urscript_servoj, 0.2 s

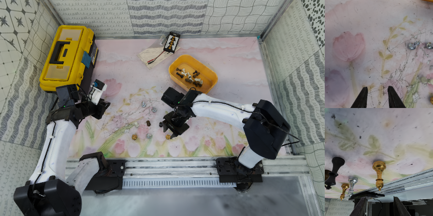R joints 51 102 66 -49 -30 101, 140 4 70, -35 37 -86, -74 -67 1, 36. L joints 10 60 39 -38 23 34, 267 285 130, 54 -32 -77, -50 -86 1, 27. Camera -36 24 838, 36 1 -93, -1 -100 -2
servoj([0.8895, 1.7738, 1.1512, -0.8527, -0.5151, 1.7564]) # right
rq_move(146) # right
servoj([0.1808, 1.0463, 0.6867, -0.6568, 0.4040, 0.5970]) # left
rq_move(174) # left

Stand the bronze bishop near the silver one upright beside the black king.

servoj([0.8327, 1.7159, 1.1803, -0.9837, -0.4699, 1.6520]) # right
rq_move(145) # right
rq_move(173) # left
